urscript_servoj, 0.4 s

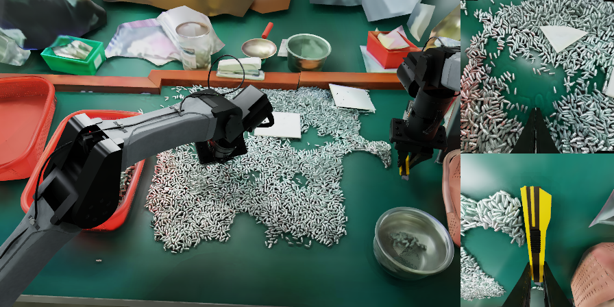R joints 8 133 111 -72 0 21, 429 -338 42, -7 -1 -100, -22 -98 2, 18. L joints -44 153 135 -57 -29 -60, 464 70 17, 50 19 -85, 35 -94 0, 3. Camera -116 -3 687, 65 4 -76, 5 -100 -1
servoj([0.1439, 2.3291, 1.9347, -1.2485, -0.0007, 0.3667]) # right
rq_move(206) # right
servoj([-0.7617, 2.6627, 2.3492, -0.9914, -0.5014, -1.0539]) # left
rq_move(246) # left

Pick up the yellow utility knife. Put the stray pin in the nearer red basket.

servoj([0.1417, 2.2929, 1.9829, -1.2758, -0.0039, 0.3642]) # right
rq_move(255) # right
servoj([-0.7696, 2.5724, 2.3283, -0.9850, -0.5138, -1.0229]) # left
rq_move(255) # left
